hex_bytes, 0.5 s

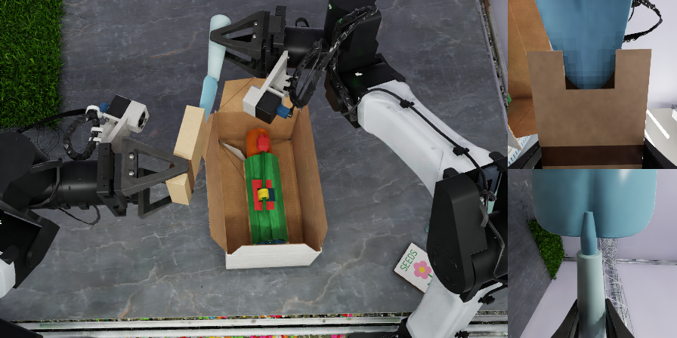R -15 584 415, -99 7 9, -7 -100 1, 26. L -61 580 209, 100 -1 7, -1 -100 0, 80. Camera 850, 5 93 36, 100 -5 0

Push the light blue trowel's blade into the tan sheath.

9DA7F8840800800800FFF7FD7FC8007FF81080795A
